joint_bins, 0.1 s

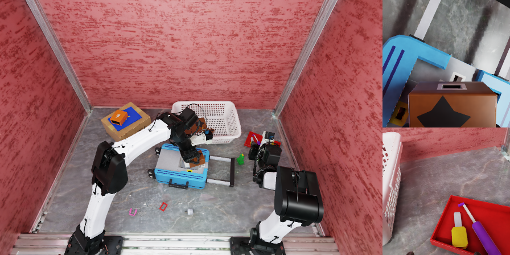R joints -11 93 28 45 -8 6, 413 -366 111, 94 -6 -34, -11 -99 -12, 41. L joints -41 126 117 -65 21 27, 324 -68 139, -5 -44 -90, -95 -26 18, 57. Camera -135 -45 882, 64 -1 -77, 1 -100 1

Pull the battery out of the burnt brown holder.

129 118 124 125 129 131 116 128 127 126 130 129 123 125
